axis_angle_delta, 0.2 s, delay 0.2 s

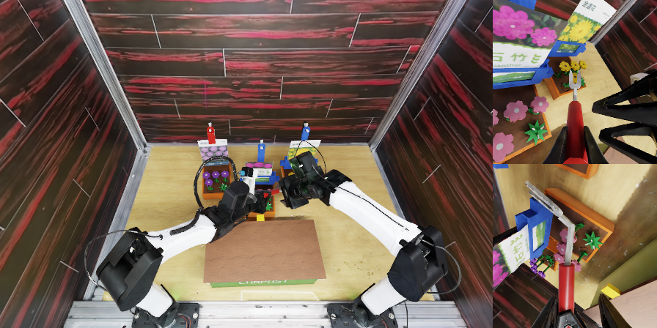R 337 -63 192, 38 41 -83, -80 -30 -52, 43. L 339 -14 190, 63 -66 -40, -42 -73 54, 17. Camera -116 53 914, 63 0 -78, 0 -100 0

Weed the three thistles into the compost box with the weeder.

right position: -0.9 -0.8 3.4; rotation: 0.32 -0.36 0.88 18.4; gripper: 4.3
left position: -3.8 3.0 1.2; rotation: 0.36 0.34 -0.87 18.9; gripper: 0.3
